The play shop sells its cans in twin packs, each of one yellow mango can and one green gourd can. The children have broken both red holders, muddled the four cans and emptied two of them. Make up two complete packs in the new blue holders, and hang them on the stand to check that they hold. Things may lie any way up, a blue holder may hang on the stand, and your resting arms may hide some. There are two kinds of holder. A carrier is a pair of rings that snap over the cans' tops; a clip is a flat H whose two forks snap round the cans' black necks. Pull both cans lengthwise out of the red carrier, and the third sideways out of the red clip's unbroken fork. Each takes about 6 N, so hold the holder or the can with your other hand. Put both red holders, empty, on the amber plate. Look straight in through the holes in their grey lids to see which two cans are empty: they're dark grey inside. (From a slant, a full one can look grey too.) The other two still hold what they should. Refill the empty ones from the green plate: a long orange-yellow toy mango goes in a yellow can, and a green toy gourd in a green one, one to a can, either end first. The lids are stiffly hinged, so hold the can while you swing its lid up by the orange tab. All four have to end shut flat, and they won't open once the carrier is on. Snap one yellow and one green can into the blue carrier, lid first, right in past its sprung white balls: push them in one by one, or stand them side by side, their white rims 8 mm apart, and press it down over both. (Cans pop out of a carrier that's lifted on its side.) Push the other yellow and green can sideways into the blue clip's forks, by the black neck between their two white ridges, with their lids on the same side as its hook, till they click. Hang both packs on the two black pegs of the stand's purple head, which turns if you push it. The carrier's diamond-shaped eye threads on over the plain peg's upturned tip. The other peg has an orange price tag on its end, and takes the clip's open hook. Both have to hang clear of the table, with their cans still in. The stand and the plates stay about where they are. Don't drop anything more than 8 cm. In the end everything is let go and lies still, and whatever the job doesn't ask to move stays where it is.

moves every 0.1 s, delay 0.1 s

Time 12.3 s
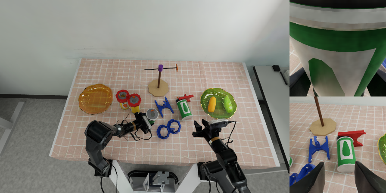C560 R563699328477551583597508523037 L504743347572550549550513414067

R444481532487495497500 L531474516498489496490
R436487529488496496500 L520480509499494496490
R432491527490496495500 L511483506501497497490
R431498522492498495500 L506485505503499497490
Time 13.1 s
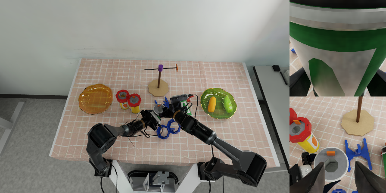C560 R523693345472570565595509530037 L513740351565552555560510421067

R492502502 L503491503
R499500502 L502496501
L501497501
L501498501
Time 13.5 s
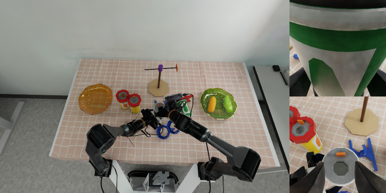C560 R517694346473572564595509530037 L514737352566550556560510421067

L501498501
hold
hold
hold
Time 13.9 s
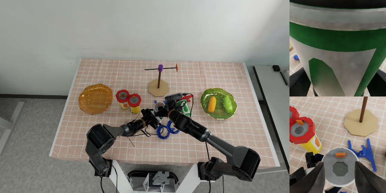C560 R517694346474572565595507530037 L514737352566549556560510421067

hold
hold
R497507506
R495514513501501501500
R492517517
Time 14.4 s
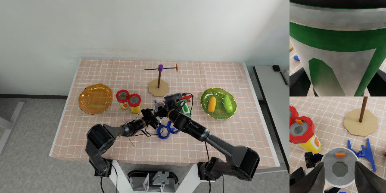C560 R517695346475572565595506530037 L514736352566549557560510421067

R492518519
R493518518
R493518517
R496512511
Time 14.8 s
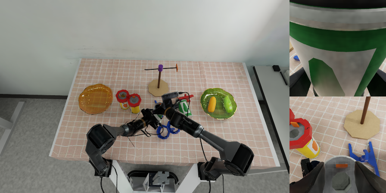C560 R515700352475571565595506529037 L514736352566549557560510421067

R498506506
R500502502
R501502502
R501502502
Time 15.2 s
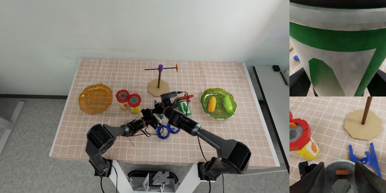C560 R514703354475571565595506530037 L514736352566549557560510421067

R501502502
R500501501
hold
hold
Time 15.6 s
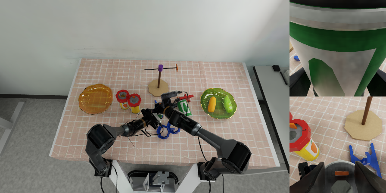C560 R514703355474571566595507530037 L514736352566549557560510421067

hold
R500500500500500500495
R500500500500500500495
R500500500500500500492
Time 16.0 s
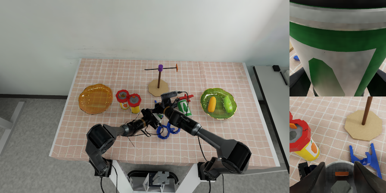C560 R514703355474571566595507530034 L514736352566549557560510421067

R500500500500500500492
R500500500500500500492
R500500500500500500492
R500500500500500500492
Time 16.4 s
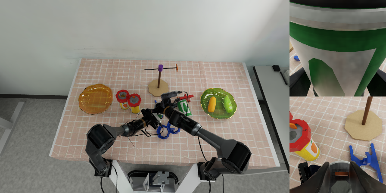C560 R514703355474571566595507530023 L514736352566549557560510421067

R500500500500500500492
R500500499500500500492
R499500499500499500493
R499500499500499500495
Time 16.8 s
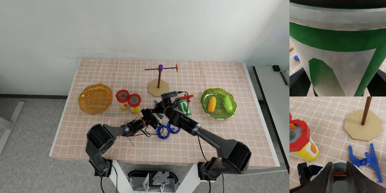C560 R514703355474571566595507529016 L514736352566549557560510421067

R499500499500500500495
R499500499500500500506
hold
hold
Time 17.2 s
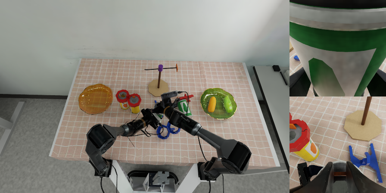C560 R514703355474571566595507529016 L514736352566549557560510421067

hold
R502492496502500501509
R504484491504500501500
R507479486505500502500
R508476481506500502500 L498501500
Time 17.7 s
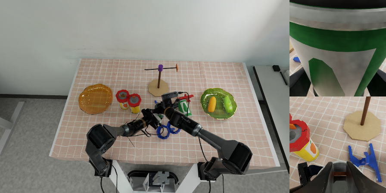C560 R515702354475570567596507529016 L515736351567548556559511420067

R508477476507500503500 L496505501
R508480473507500504500 L494507502497498501490
R509488472506501504500 L494506502497497501490
R510495471505501503500 L494505503497497500490
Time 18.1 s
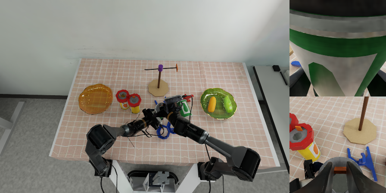C560 R517696347473563572595506531016 L516735351568548556557513419067

R510502472505502503500 L495503503498497499490
R511508473505502502500 L497501503499498498490
R510513477504502502500 L499499502
R509515480504502502500 L501497501
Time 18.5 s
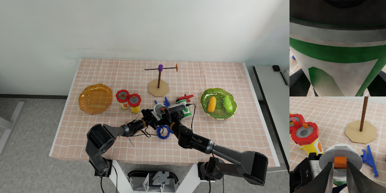C560 R519696338470557577595507532016 L514737351566550556559511420067

R507511487502502501500 L503495500
R505508493 L503493501
R504506497 L503493501
R504505498 L503494500
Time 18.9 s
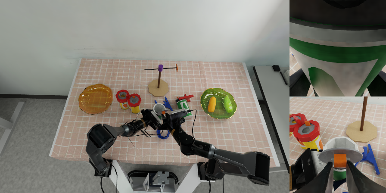C560 R519697335469553579595509531016 L513738351566551556560510421067

R504506498 L504495499
R505506498 L504496499
R504505499 L503496499
R504505499 L503496499
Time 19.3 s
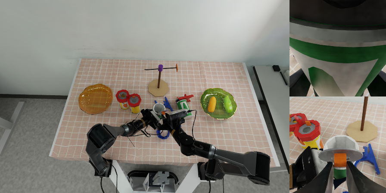C560 R519697334469553579594508532016 L513738352566550556560510421067

R504504500 L503497499
R503504501 L502497499
R503503501 L502497500
R503503501 L502497500
R502502501 L501497500
R502502501 L501497500
R502502501 L502497500
R502502501 L501498500
R502501501 L501498500
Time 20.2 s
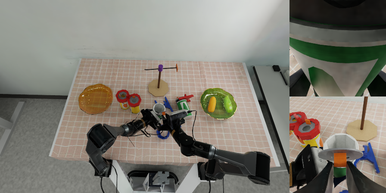C560 R519698334469554578594508532016 L513738352566550556560510421067

R501501501 L501498500
L501498500
L501498500
L501498500
R501501501500501500540 L501498500
R501501500500501500540
R497495500501499501532 L499504499
R492488500502497503513 L496516496495499505490
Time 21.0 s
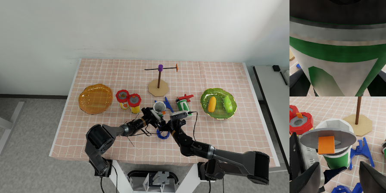C560 R522702334474557578596506528053 L515732353569544558560511421067

R492488500502497503500 L495517496495499505490
R492490499502497503500 L496515496496500505490
R494492499502497502500 L496511498497499503490
R496494499 L497509498498499502490
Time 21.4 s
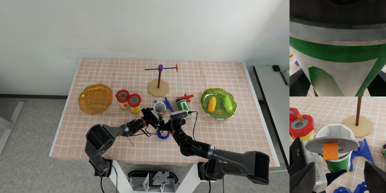C560 R522701334473556578596507528061 L515734352567547557560511421067

R497495499 L498506499
R498496500 L498504499
R504492489 L498503499
R509487478 L499502499
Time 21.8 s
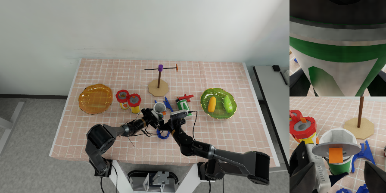C560 R521699334471555578595508530061 L514736352567548557560510421067

R526494487497507493500
R544505503495515486500
R558519522491521479500
R565527532488524475500
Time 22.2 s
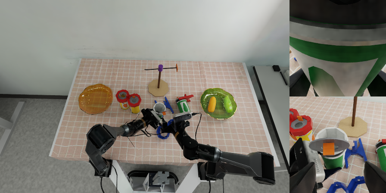C560 R527696331479558579597502524061 L514736352566548557560510421067

R566531538485524473500
R565534539483523473500
R565533540481521475500
R564533540479521476500
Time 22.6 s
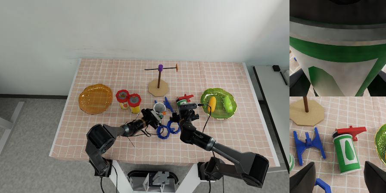C560 R549704344516569570597477500061 L514736352566549557560510421067

R565532538478519480500 L501496503504504502490
R566533535477518483500 L503492506509508504490
R565532534476515488500 L507486509516513506490
R564532535476512491500 L511480512522517507490
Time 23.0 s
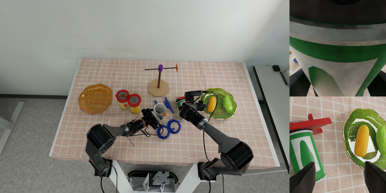C560 R570713358544576547589456488061 L514736352567549556556515419067

R562530537478509496500 L514474512526521506490
R560529538481506499500 L514473509527523507490
R561529536483504502500 L512477506527524507490
R562530534485503504500 L510482503526524508490
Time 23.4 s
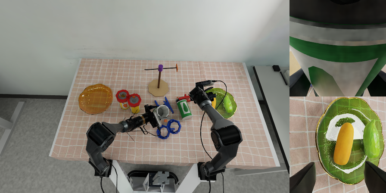C560 R592722372551582525586449490061 L518731354576541550534540415067

R564531529487502505500 L507488501526524509490
R565531525489502505500 L505492500525524510490
R564531519491501505500 L501496498525524511490
R563531515492501506500 L499499497524525511490
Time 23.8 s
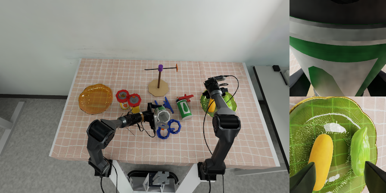C560 R615731381549587512587452494061 L520729353585538538505564424067

R551526509494500505500 L495502495523525510490
R539521505496500505500 L493504494523526510490
R520514502498500503500 L490507492521525510490
R506509501 L487508492520524510490
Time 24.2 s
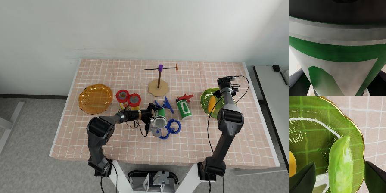C560 R631737384545589506589455497061 L519731352589540524481579441067

R499507500 L488507493516520508490
R498506500 L489506495513516506490
R498506500 L493502499507510503490
R498506500 L496499502504505501490
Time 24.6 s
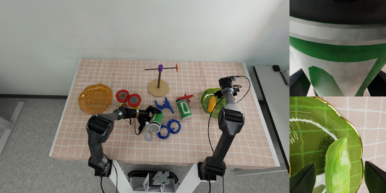C560 R633738384545589506589455498061 L515735348589545509460585466067

R498505499 L498497504
R499503499 L499496504
L499496504
L499496504
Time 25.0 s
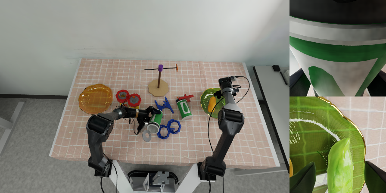C560 R633739384544590506590456497061 L514735348589546507458585468067

L499497504
L499498502
hold
hold
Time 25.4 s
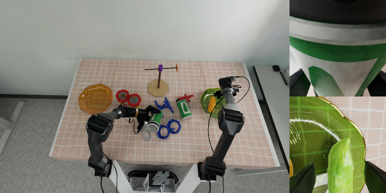C560 R633739384544590506590456497061 L514734349589545508459586469067

hold
R504509499
R509517498501500501500
R511522499
R512523500
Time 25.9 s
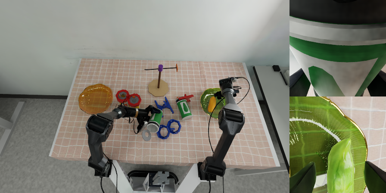C560 R634741384543590507590457497061 L514734349589545508459586469067

R511521502
R510519503
R508512502
R505505501
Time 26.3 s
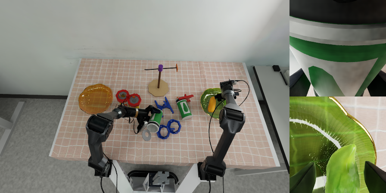C560 R637750384542591507591459497061 L514734349589545508459586469067

R503500500
R502499500
R502499500
R502499500
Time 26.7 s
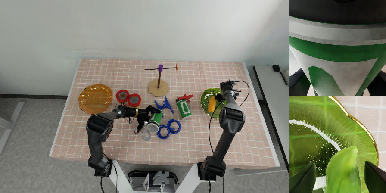C560 R638751384542591507591458497061 L514734349589545508459586469067

hold
hold
hold
hold
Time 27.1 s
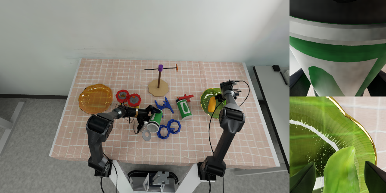C560 R638751384543590507591458497061 L514734349589545508459586469067

R500499500500500500495
R500500500500500500495
R500500500500500500491
R500499500500500500491
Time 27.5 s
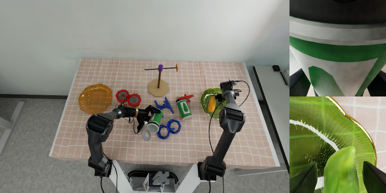C560 R638751384543590507590458497056 L514734349589545508459586469067

R500499500500500500491
R500500500500500500491
R500500500500500500491
R500500500500500500491
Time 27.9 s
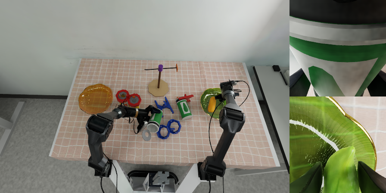C560 R638751384543590507590458497042 L514734349589545508459586469067

R500499500500500500491
R500500500500500500491
R500500500500500500491
R500500500500500500491
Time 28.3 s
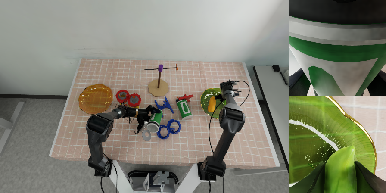C560 R638751384543590507590458497035 L514734349589545508459586469067

R500500500500500500495
R500500500500500500495
R500500500500500500495
R500500500500500500505
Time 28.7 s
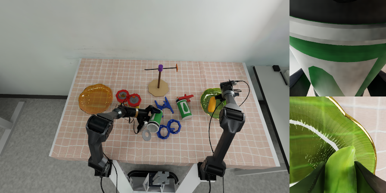C560 R638751384543590507590457497035 L514734349589545508459586469067

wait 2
R499484500
R499469500
R487453501502496497500
R474442503505492494500
R453443504509485491500
R438450502511479489500
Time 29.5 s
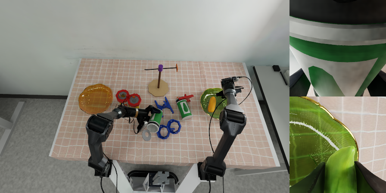C560 R637739384545589510589455497035 L514734349589545508459586469067

R429457499514476489500
R427461497516474491500
R426465491516473494500
R426469485516472496500
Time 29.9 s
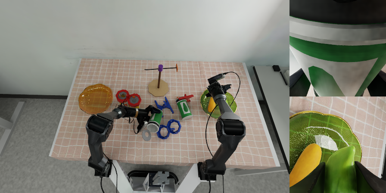C560 R612723384549579536580443515035 L514734349589545508459586469067

R426475477515471498500
R426480472514470500500
R427486466512469502500
R428490463511468503500
